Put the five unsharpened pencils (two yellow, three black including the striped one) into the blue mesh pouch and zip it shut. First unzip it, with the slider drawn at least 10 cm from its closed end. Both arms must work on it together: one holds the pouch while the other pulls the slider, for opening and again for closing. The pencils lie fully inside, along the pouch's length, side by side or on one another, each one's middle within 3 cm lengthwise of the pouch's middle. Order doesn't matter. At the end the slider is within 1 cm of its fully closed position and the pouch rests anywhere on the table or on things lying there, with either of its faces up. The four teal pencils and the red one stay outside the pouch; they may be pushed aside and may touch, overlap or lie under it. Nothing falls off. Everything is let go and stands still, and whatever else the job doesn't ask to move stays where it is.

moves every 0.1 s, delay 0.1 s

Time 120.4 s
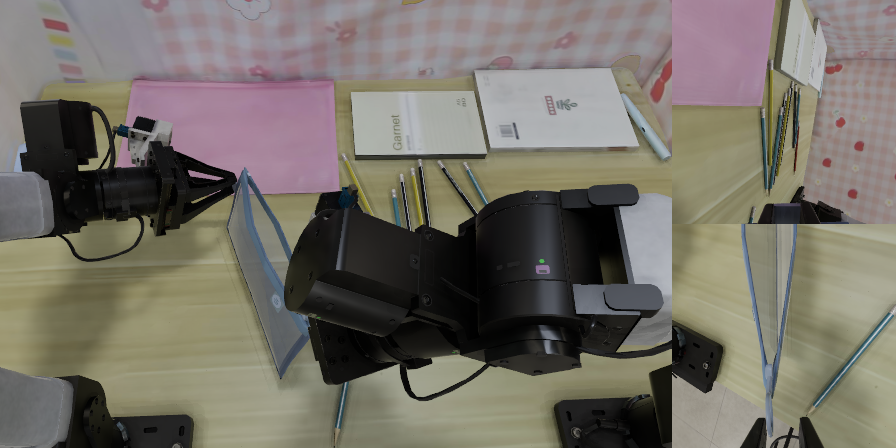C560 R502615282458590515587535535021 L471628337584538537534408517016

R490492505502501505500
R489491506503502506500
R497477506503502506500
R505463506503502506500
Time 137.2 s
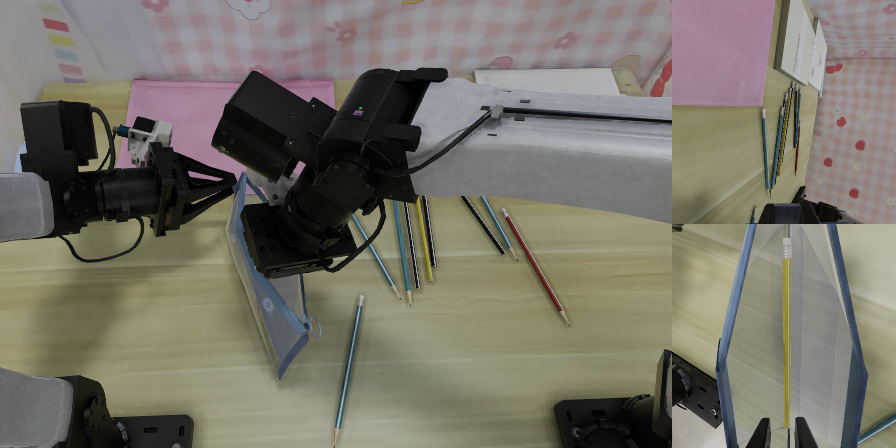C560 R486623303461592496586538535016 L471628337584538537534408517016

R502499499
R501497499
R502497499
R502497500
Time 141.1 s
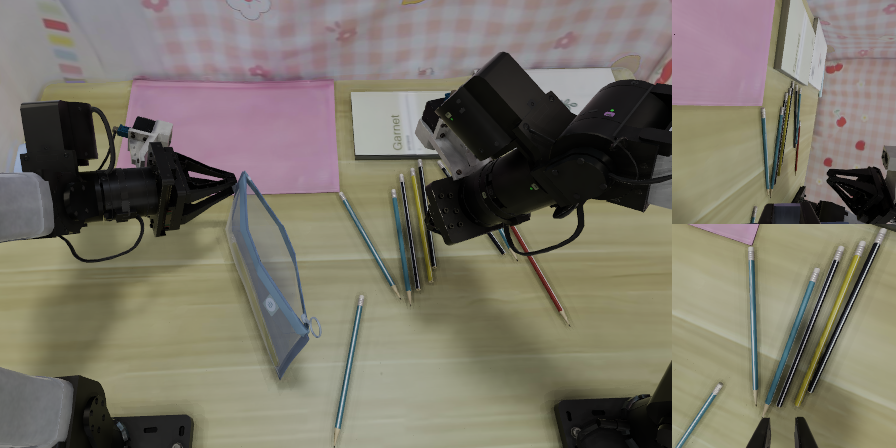C560 R536626322473592529590514540016 L471628337584538537534408517016

R523506525513498499500
R533511527513499498500
R524506523511499499500
R521507524512498499500
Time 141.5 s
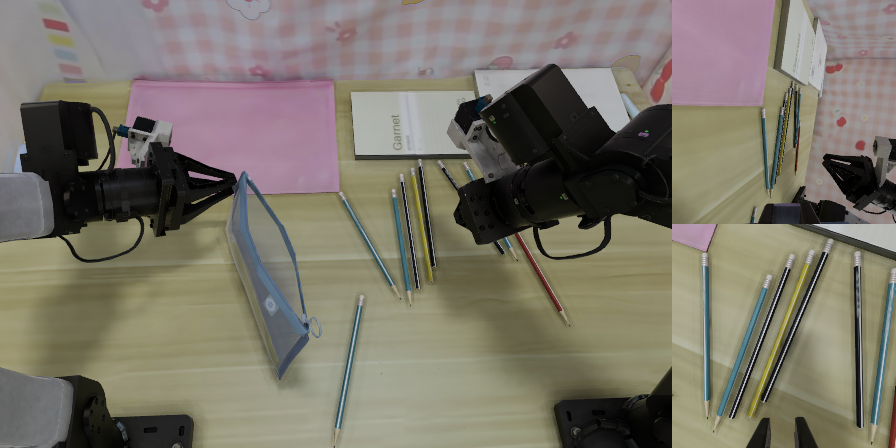C560 R546629327475589538591508540016 L471628337584538537534408517016

R523509525514498499500
R528513525514499498500
R522516522512498498500
R511515521510497500500
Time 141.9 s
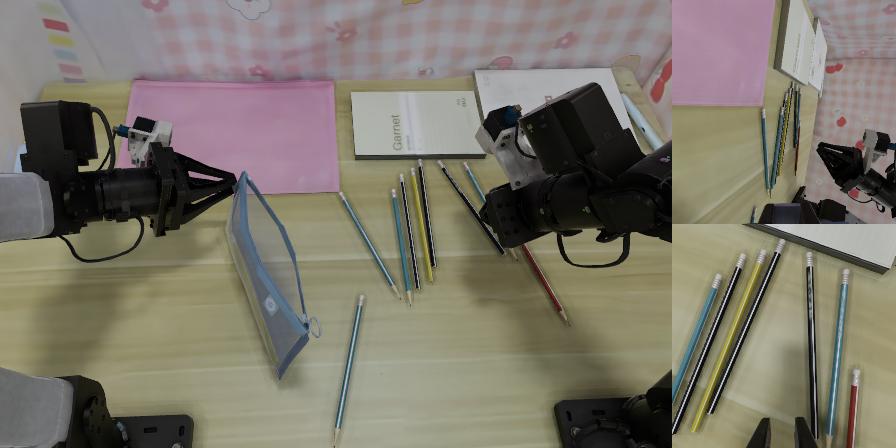C560 R554634330477587544591503541016 L471628337584538537534408517016

R505515519508497501500
R501509515506498501500
R497510512504498502500
R495510510503498502500
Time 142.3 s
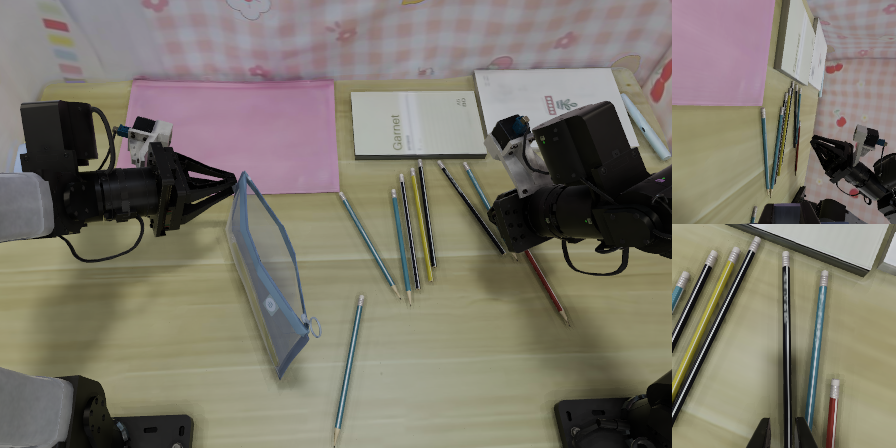C560 R558639333478584549591500542016 L471628337584538537534408517016

R496514508
R497514506
R497512506
R497511507
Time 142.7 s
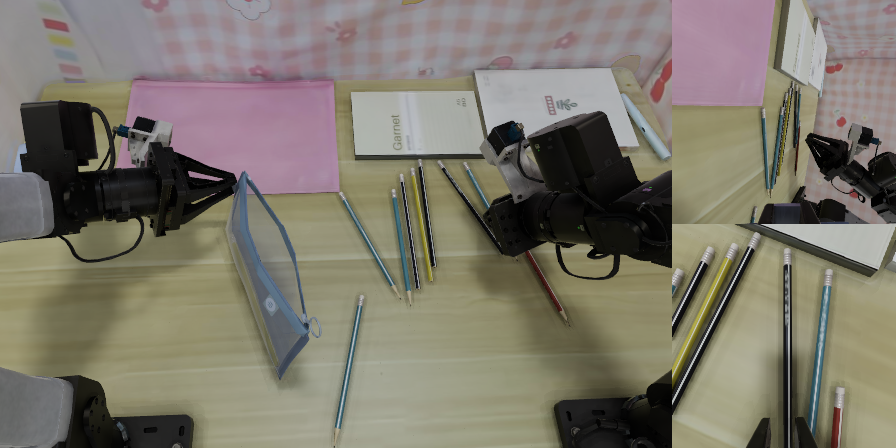C560 R558642334477583550591499542016 L471628337584538537534408517016

R497511506
R498511506
R498508505
R498505506
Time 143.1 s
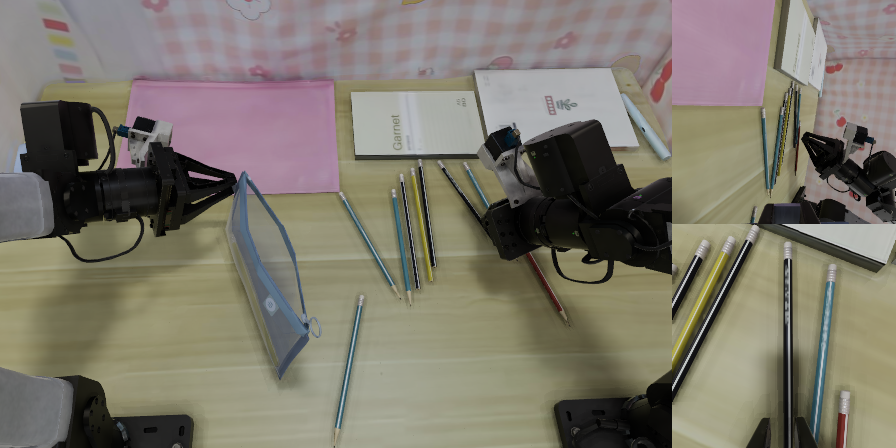C560 R557645334477583551591499542016 L471628337584538537534408517016

R498503506
R498504505
R498504504
R498505504
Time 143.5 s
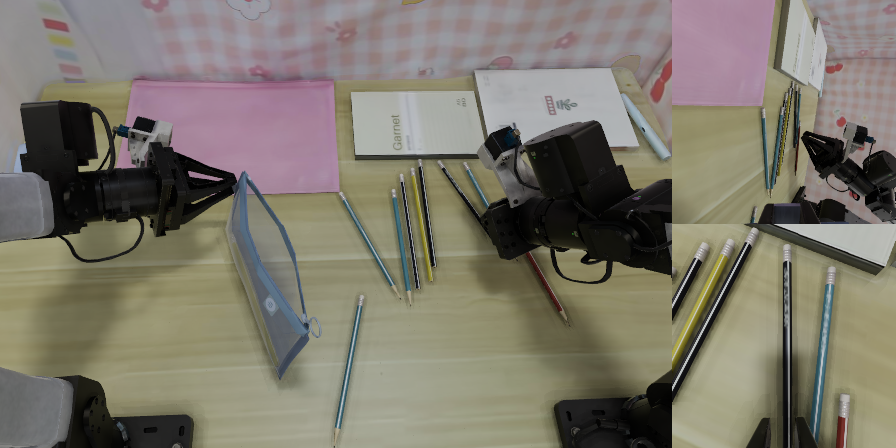C560 R557645335477583551591499542016 L471628337584538537534408517016

R498505504
R498504504
R498504503
R498504503
R498504503
R498504503
R498504503
R499504503
R499502503
R499500502
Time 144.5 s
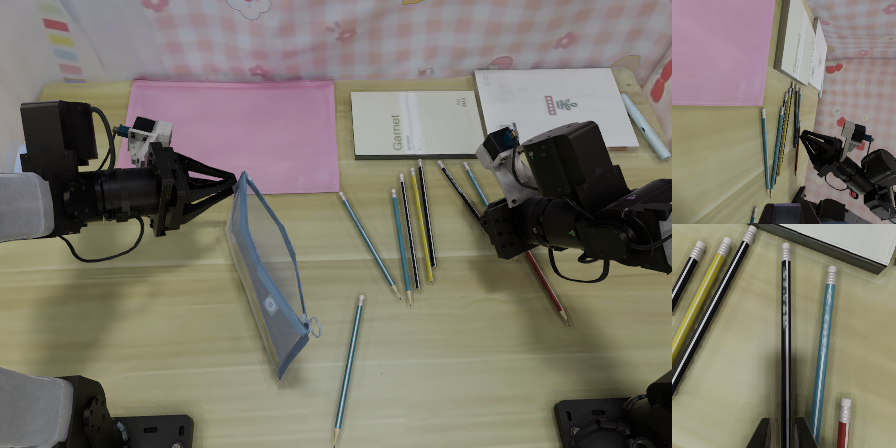C560 R557646335477583551591499542016 L471628337584538537534408517016

hold
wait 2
R500505500
R501509499
R502514498
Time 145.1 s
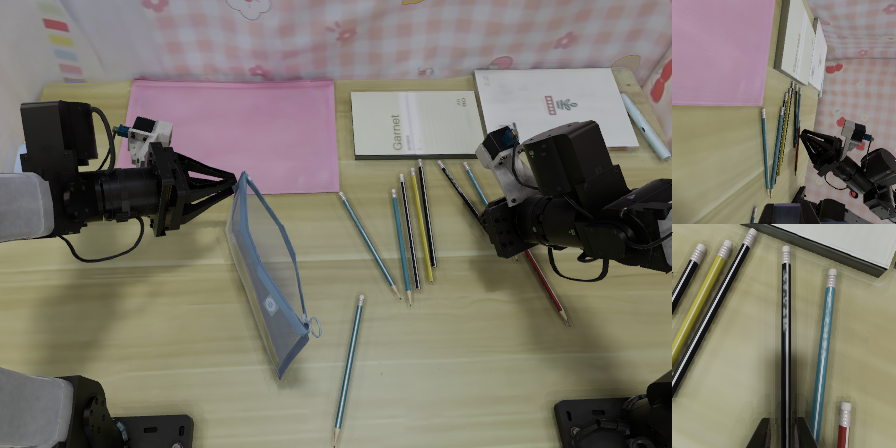C560 R557646335476583551591500542016 L471628337584538537534408517016

R501514499
R500508501
R498503502
R499500502501500501484
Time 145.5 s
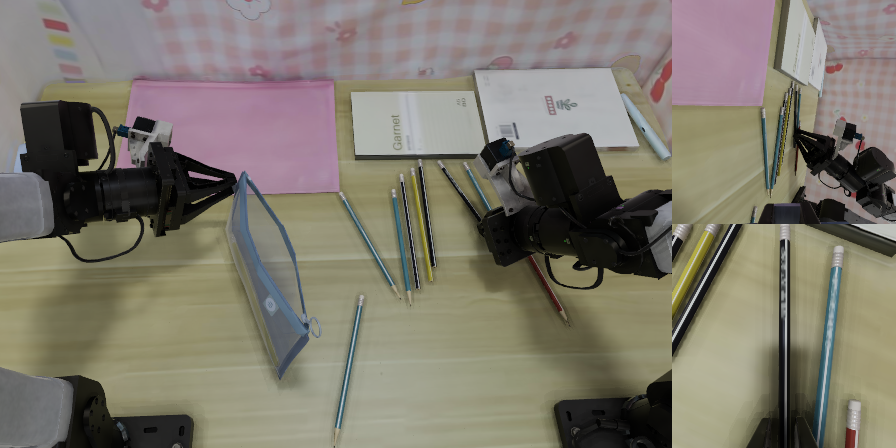C560 R558650335476583551591500543016 L471628337584538537534408517016

R500501500500500500484
R500502499500500500494
R500502499500500500494
R500502499499500500494
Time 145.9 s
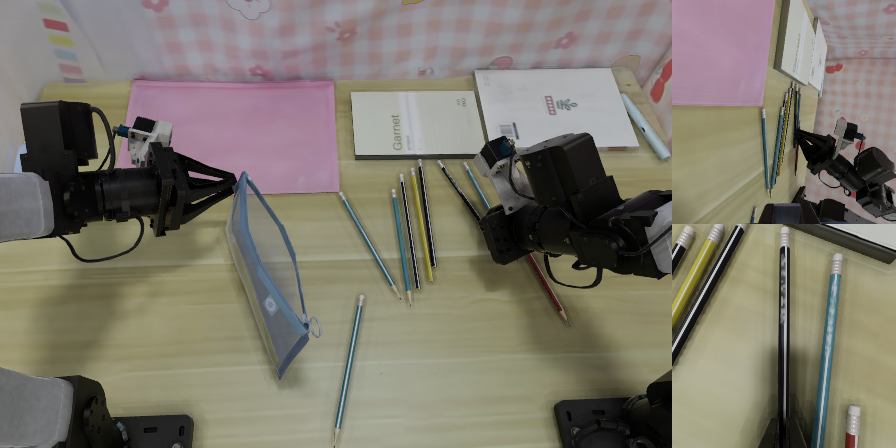C560 R558650335476582551591500543006 L471628337584538537534408517016

R502480501
R503458502
R497442497498499500494
R490436490497499501494
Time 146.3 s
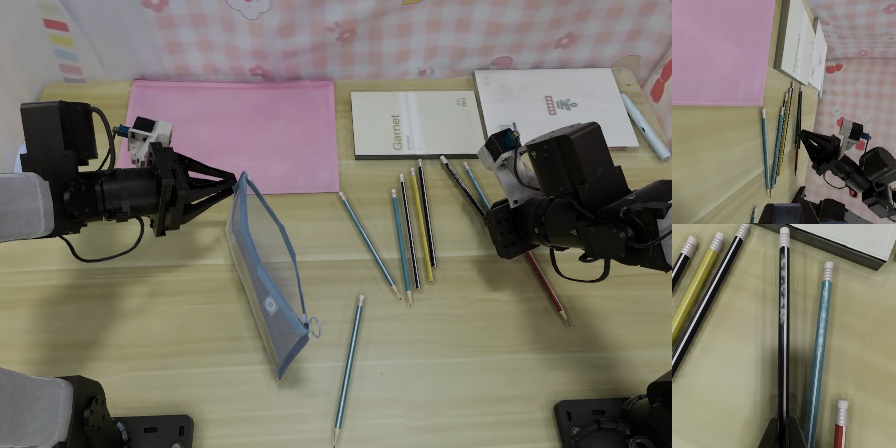C560 R557640337475581553591500542006 L471628337584538537534408517016

R481452471489498500494
R475466455481499499494
R472472447478500499494
R472471446478502500494
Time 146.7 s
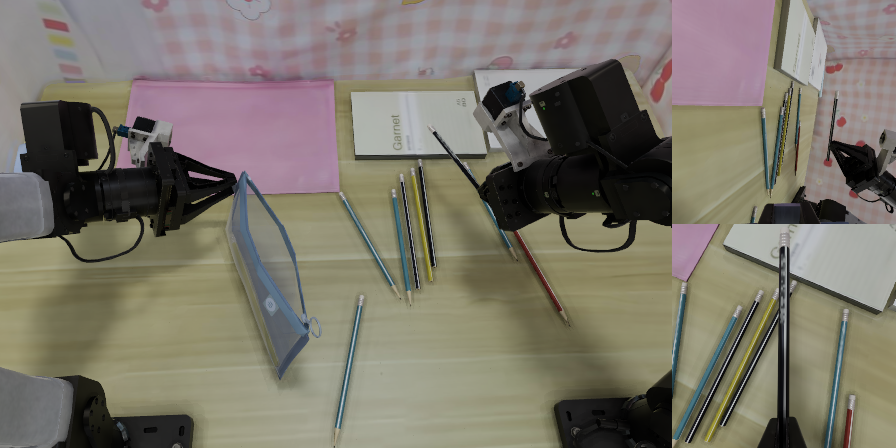C560 R547624330470584545588506547006 L471628337584538537534408517016

R472471447478503500494
R472471447478504500494
R472472447478504500494
R472471447478504500494
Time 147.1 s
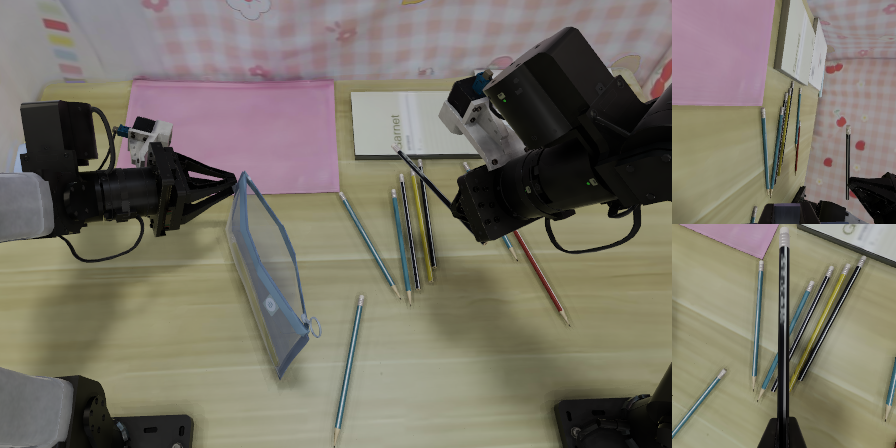C560 R536614318467589531587516548006 L471628337584538537534408517016

R472469448479504500494
R472468449479504500494
R472468449479503499494
R472468449479503499494
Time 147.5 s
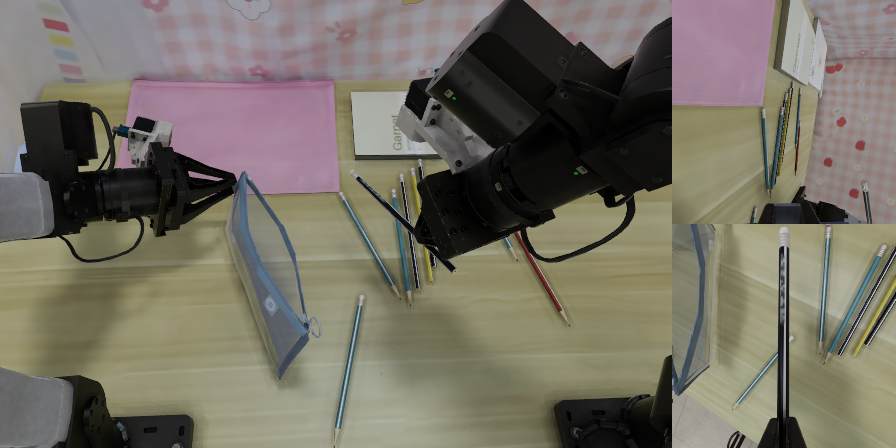C560 R521601302462592513585529544006 L471628337584538537534408517016

R475474455481503499494
R482482462483503498494
R488488470486503497494
R494492478489502497494
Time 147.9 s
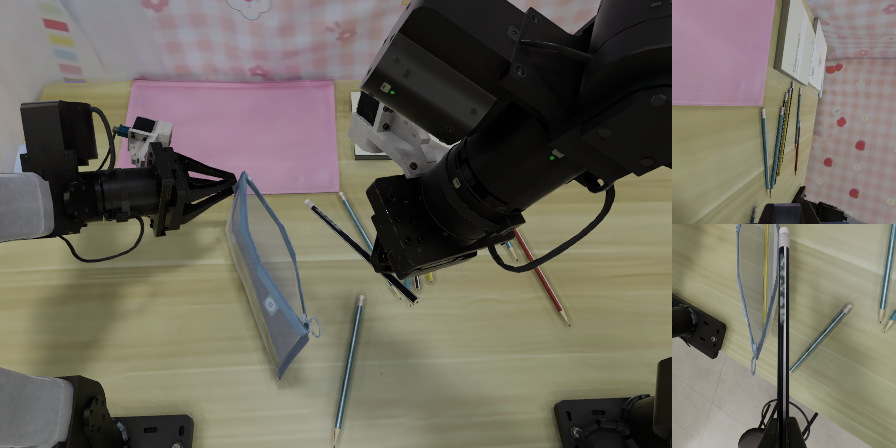C560 R512594292460592500584536540006 L471628337584538537534408517016

R493497485493502497494
R493502490495501497494
R491503492496500498494
R492503494497500498494
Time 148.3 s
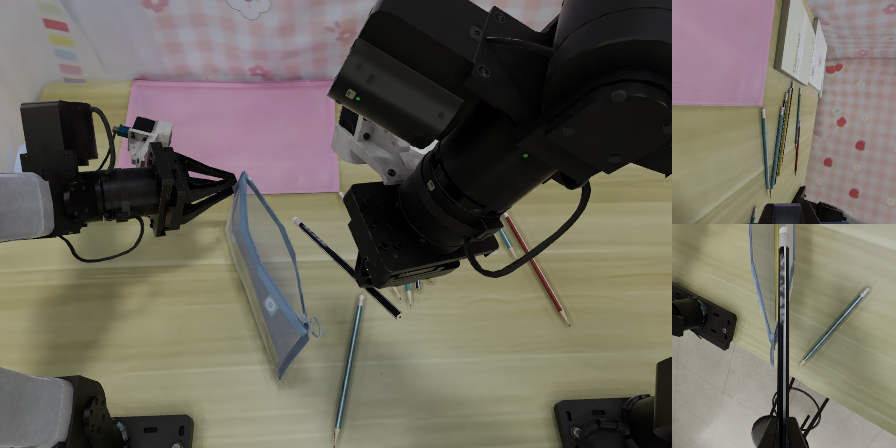C560 R508595289462592494586537536006 L471628337584538537534408517016

R492500494
R491499495
R490499495
R489499496
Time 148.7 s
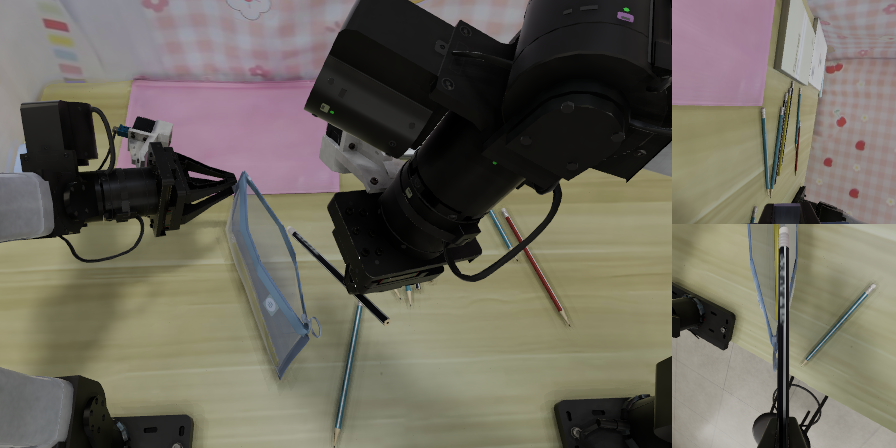C560 R507597289464593493586537535006 L471628337584538537534408517016

R491498496
R494497496
R497496496
R498495496
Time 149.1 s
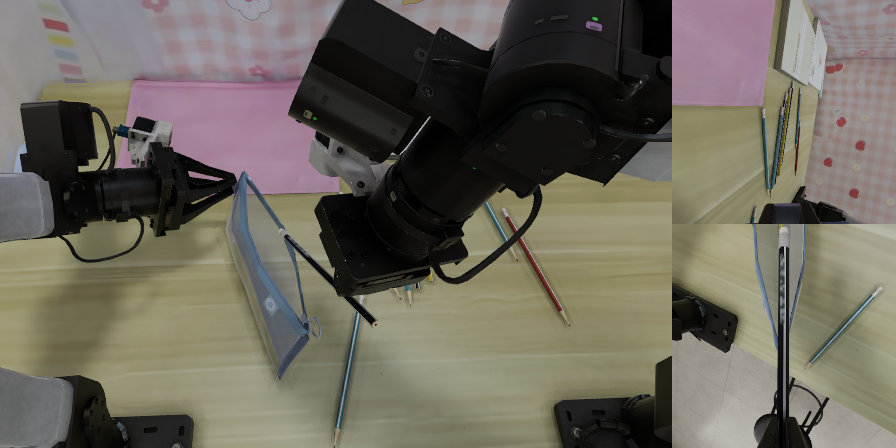C560 R505597289463593492586537535006 L471628337584538537534408517016

R498495496
R498496496
R498496496
R498496496
R498496496
R498496496
R500497496
R501499498
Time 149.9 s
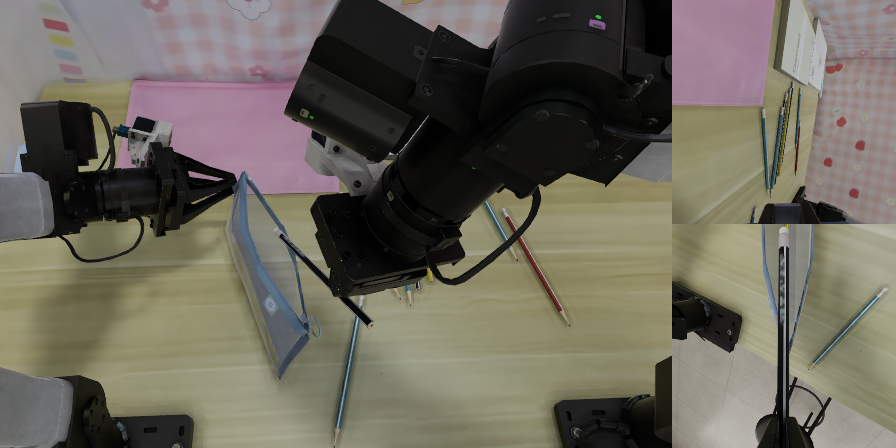C560 R504596288462592492585538535006 L471628337584538538534408517016

R503500499
R503500499
R503500499
R503500499
R503501499
R503501499
R503501499
R503501499
R503501499
R502500499
R502500500
hold
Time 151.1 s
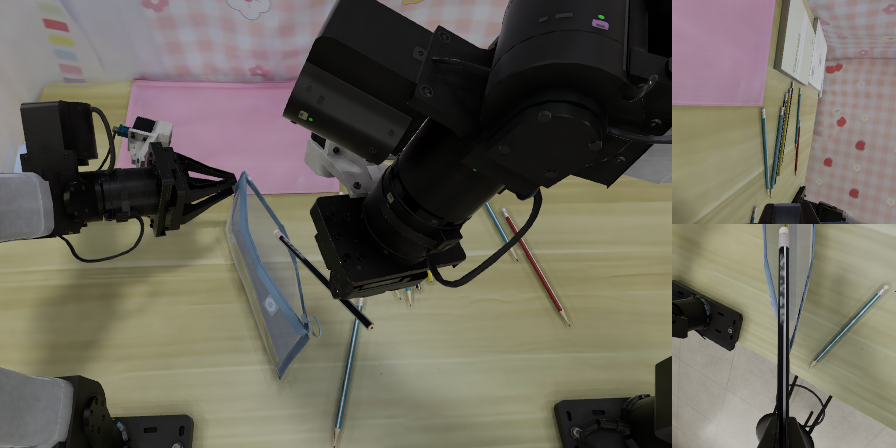C560 R504596287463592492586538535006 L471628337584538537534408517016

hold
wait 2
R493511507498499499494
R486522513497499499494
R480532518496498498494
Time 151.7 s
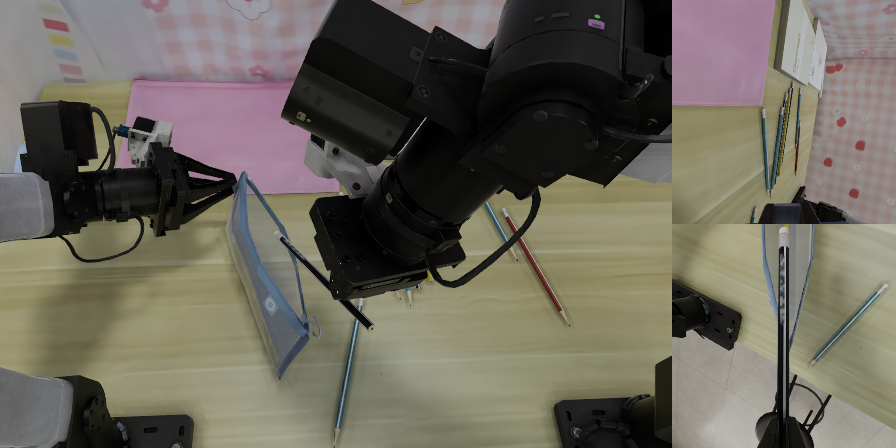C560 R503599288465593491586536535006 L471628337584538538534408517016

R477535522496497499494
R477532522497497501494
R476528521498497503494
R476522521500498504494
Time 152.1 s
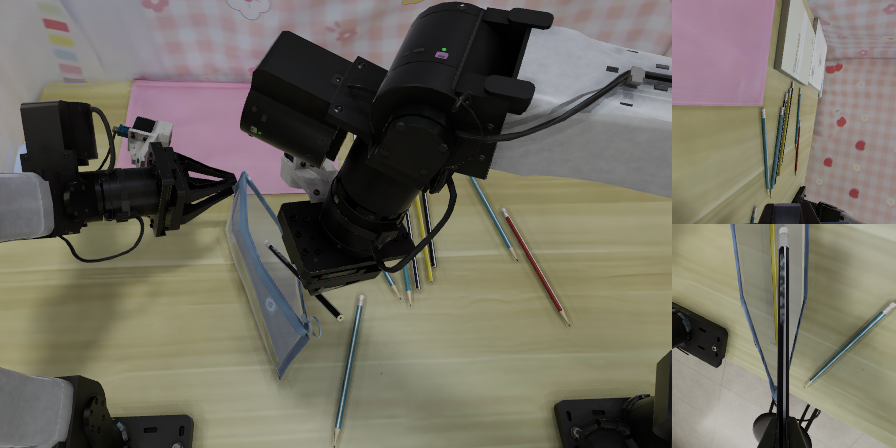C560 R497611294469594486588534534006 L471628337584538538534408517016

R477519520501498505494
R482512516501498505494
R485510514501499505494
R487508513502499504494
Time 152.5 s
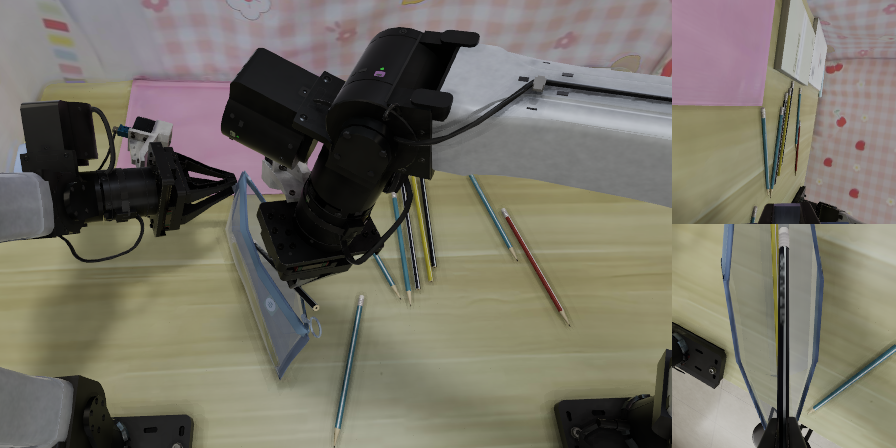C560 R492617298468594486587535535006 L471628337584538538534408517016

R487509512502500504494
R489509512502500503494
R492506510
R494507509502500502494
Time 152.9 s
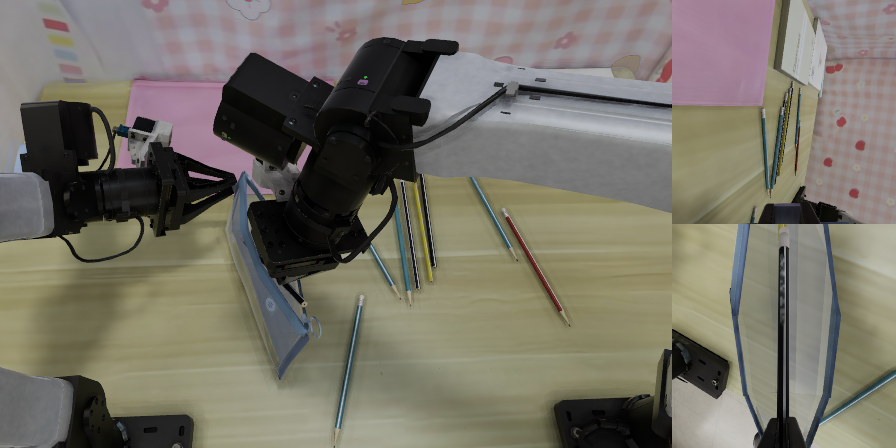C560 R489619300466593487586536535006 L471628337584538538534408517016

R494508508503501503494
R494510508505501503494
R496513507505502502494
R498512506504502501494
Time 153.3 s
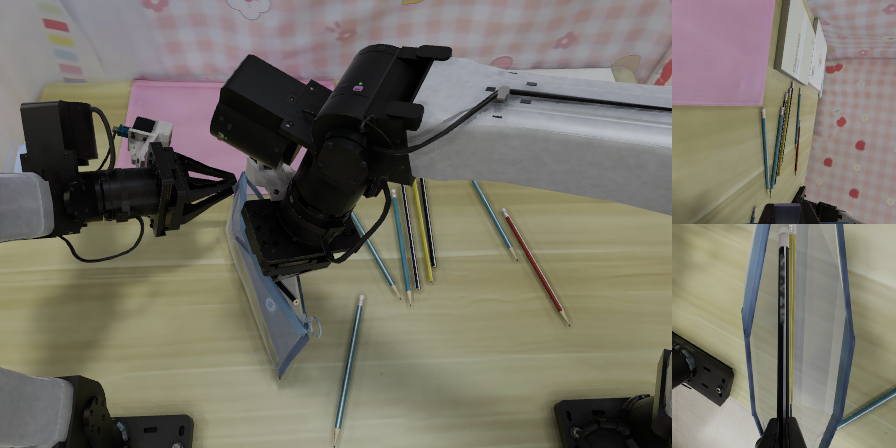C560 R487621301464592489586538535006 L471628337584538538534408517016

R499508505504502501494
R499504504503501501494
R500504502502501500514
R501503501501501500510
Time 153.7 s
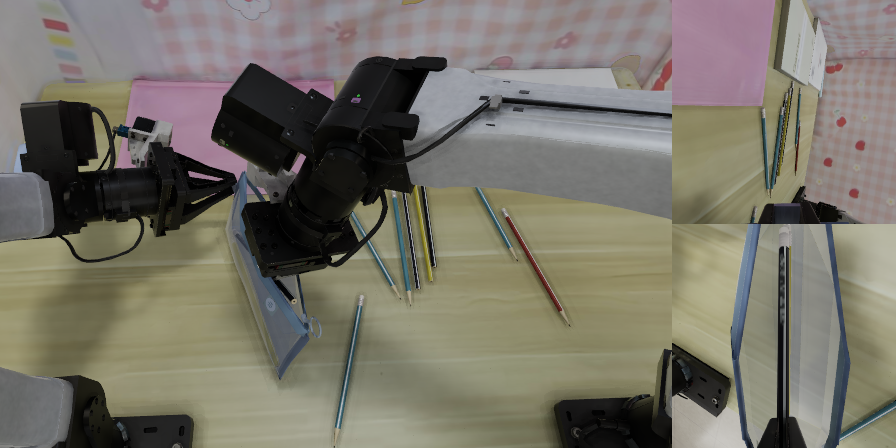C560 R487622302463592491586538535007 L471628337584538538534408517016

R501503501501501500507
R501503501
R501503501
R502503501
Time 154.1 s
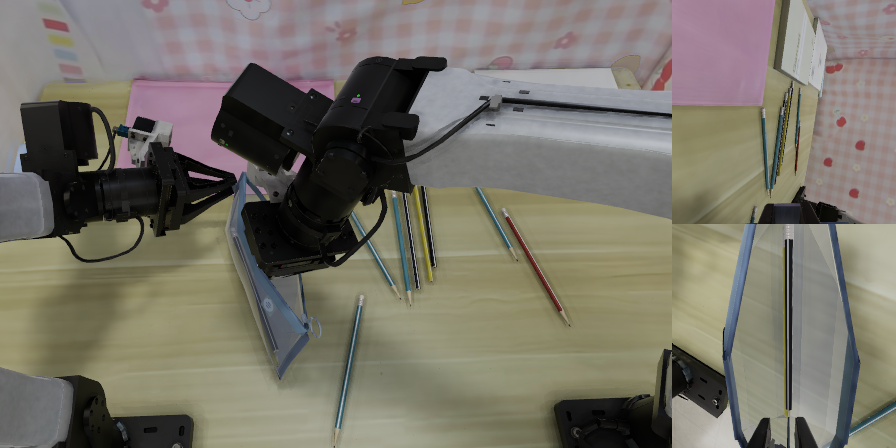C560 R487622302463592492586538535016 L471628337584538537534408517016

R502503501
R502503501
R502503501
R502503501
R502503501
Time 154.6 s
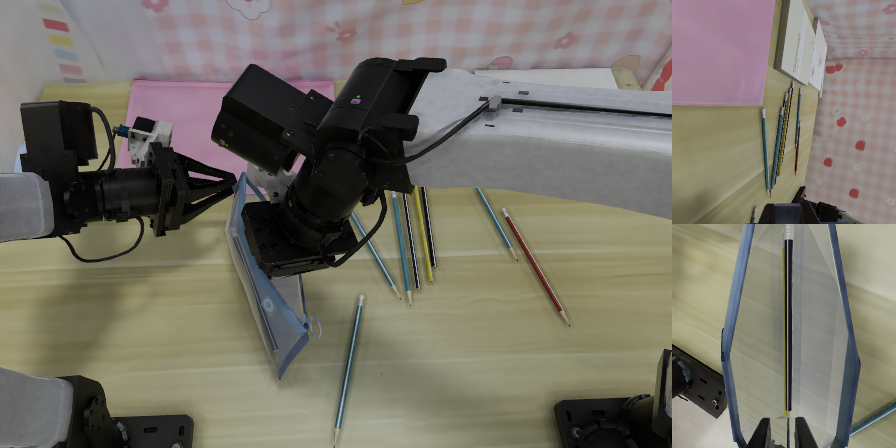C560 R487623302463592492586538535016 L471628337584538537534408517016

hold
hold
R500498500
R501498500
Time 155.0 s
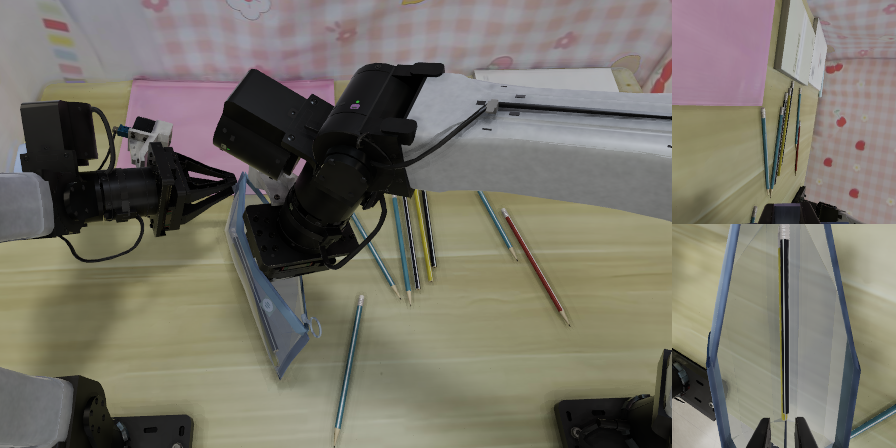C560 R487623303463593492586537535016 L471628337584538538534408517016

R501498500
R501498500
R501498500
R501498499
R501498499
R501498500
R501497499
R501497499
R501497499
R501497499
R501497499
R501497499
R501497500
R501497500
R501498500
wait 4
R506482503
R512467506
R520462511503501499500
R524463516505502500500
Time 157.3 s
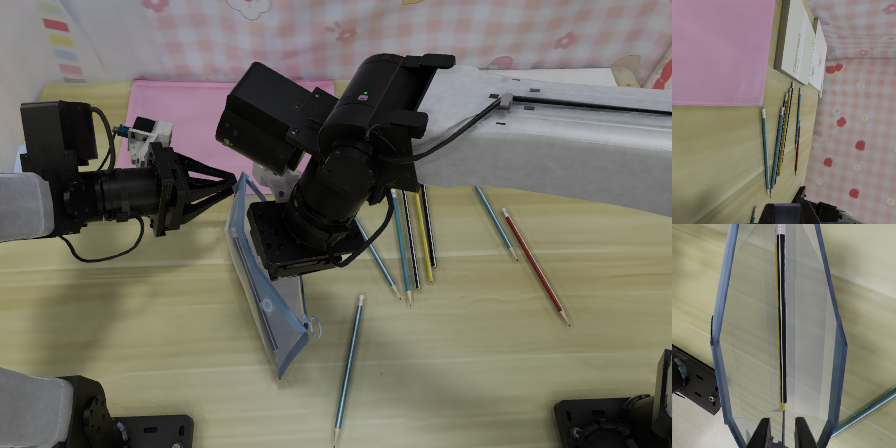C560 R489617303463593493586537535016 L471628337584538538534408517016

R534484521510506496500
R538503524514509493500
R532515519512508492500
R529519523514510493500
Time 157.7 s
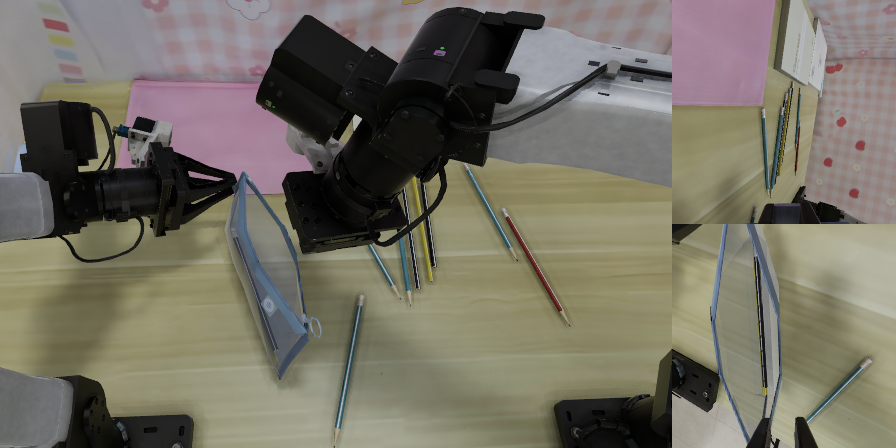C560 R501614306468595504590529533016 L471628337584538538534408517016

R526519528516512494500
R525515527515511496500
R525513530517512496500
R527514532518513497500
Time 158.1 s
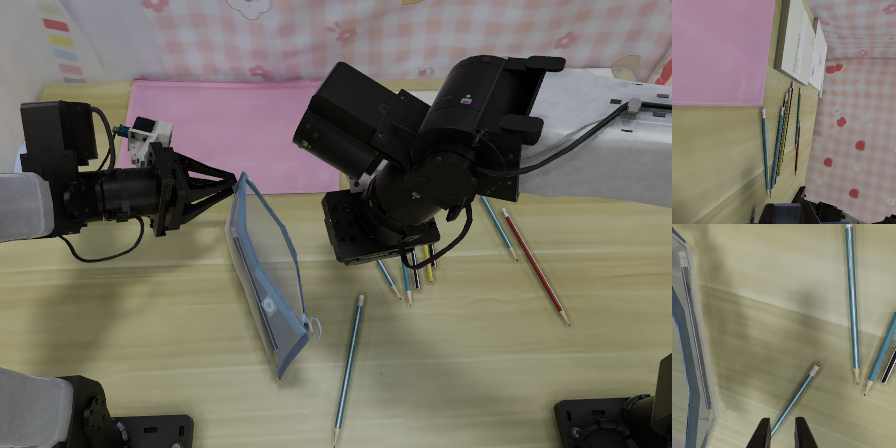C560 R510621311476595518594518529016 L471628337584538538534408517016

R524513529517512497500
R526514529517513496500
R526513531519513496500
R525512529517512496500
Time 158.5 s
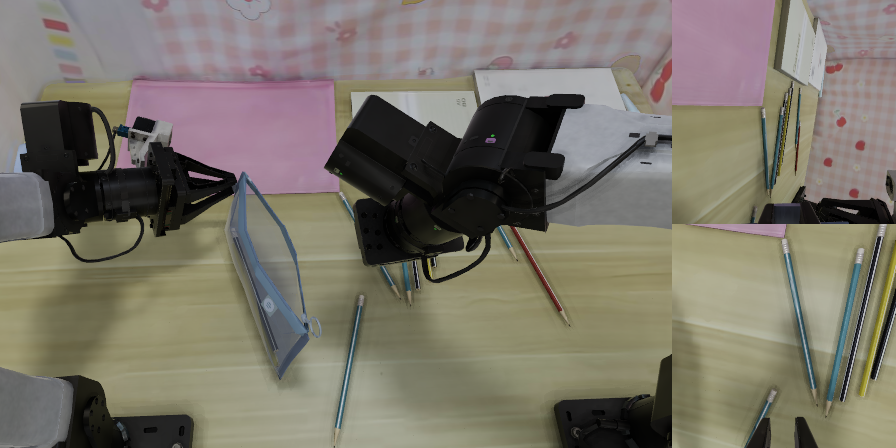C560 R519627316484593534597509521016 L471628337584538538534408517016

R527514529519513495495
R526515530521514496495
R520512525517512497500
R514514522513509499500
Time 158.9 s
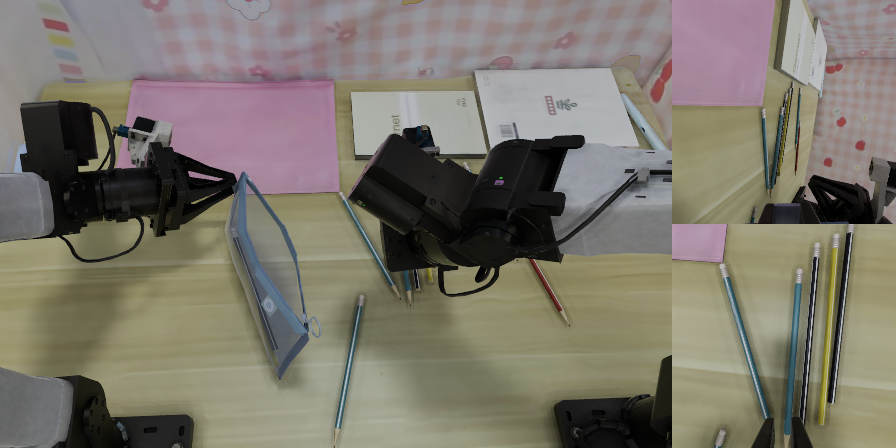C560 R529634320495587548599499512012 L471628337584538538534408517016

R507513520510507501500
R508518517507505501500
R505514514505504500500
R501513512504503500500
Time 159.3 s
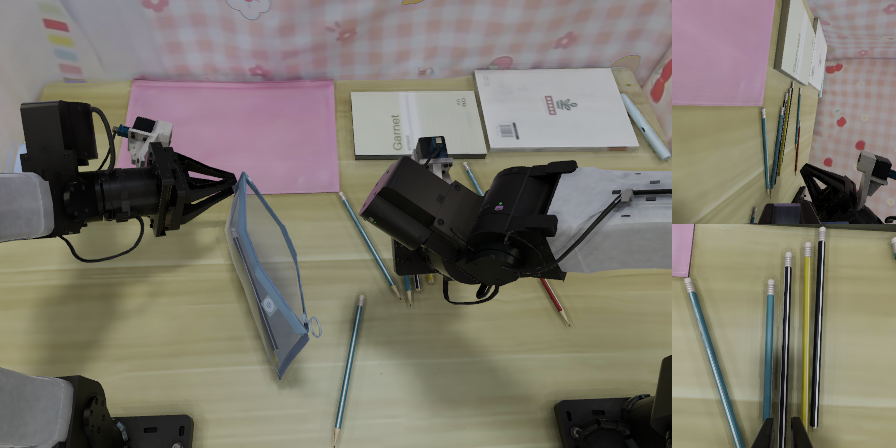C560 R532638323496584554600500508012 L471628337584538538534408517016

R499514510503503499500
R501518508502502498500
R503519507501502497500
R503518506501502498500
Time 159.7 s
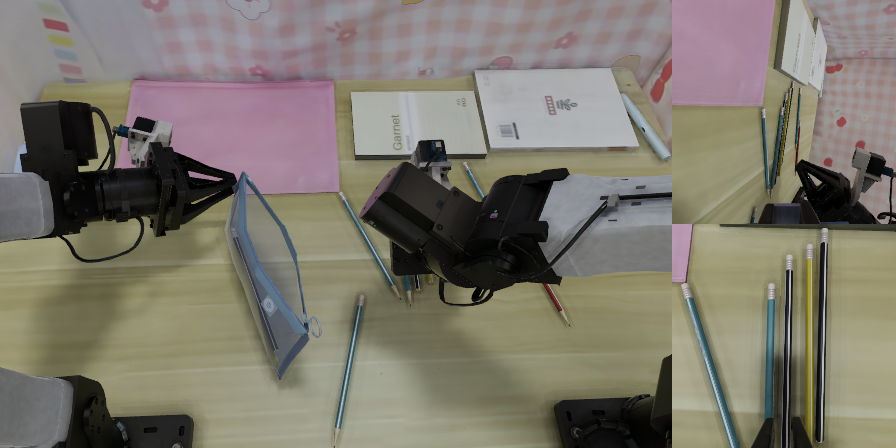C560 R531640324495583555600501508012 L471628337584538538534408517016

R503516507501502498500
R503517506501502498500
R503516506501502497500
R503513506501502497500
